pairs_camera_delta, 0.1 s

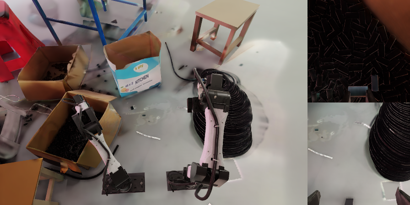R 216 18 794, 1 11 99, 100 -3 -1, 92. L -476 102 1216, -21 32 92, 87 -36 33, 17. Camera 1165, -2 -56 -83

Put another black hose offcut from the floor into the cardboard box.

R: rotation rx=+0.1 ry=+0.0 rz=+0.0 | L: position x=-28 y=+22 z=+34 rotation rx=+1.1 ry=+1.0 rz=+1.6 grip=-5
